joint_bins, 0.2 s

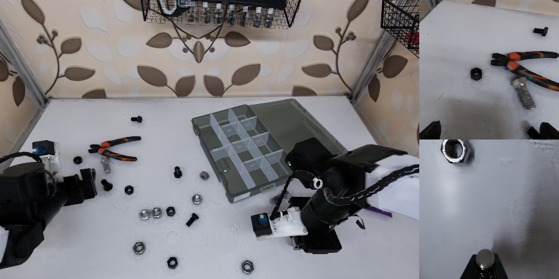R joints 22 82 48 -56 -7 -69, 195 -201 53, -4 12 -99, 100 3 -4, 15. L joints -3 86 20 34 -9 -7, 363 313 62, 85 11 -52, 15 -99 5, 94. Camera 10 -13 571, 68 -2 -74, -3 -100 0

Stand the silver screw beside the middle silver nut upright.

106 122 118 135 99 115 0 128 128 128 128 128 128 255
